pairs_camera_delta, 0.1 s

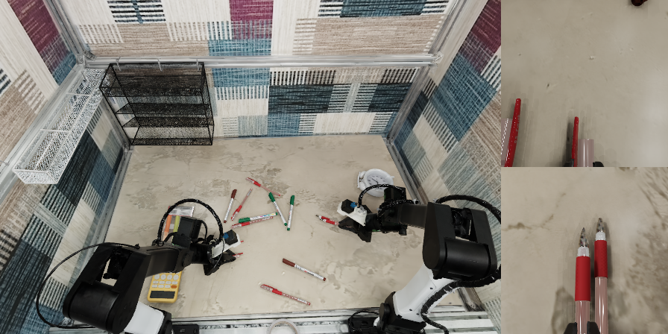R 313 195 935, -66 21 72, 36 -75 55, 8. L -64 286 879, 74 28 62, 27 71 -65, 13. Camera 880, -1 -63 -78

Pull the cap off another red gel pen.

R: position x=-5 y=+19 z=+3 rotation rx=-2.7 ry=-1.5 rz=+0.6 grip=-8 | L: position x=-2 y=-2 z=+9 rotation rx=+2.5 ry=-1.5 rz=+0.5 grip=-13
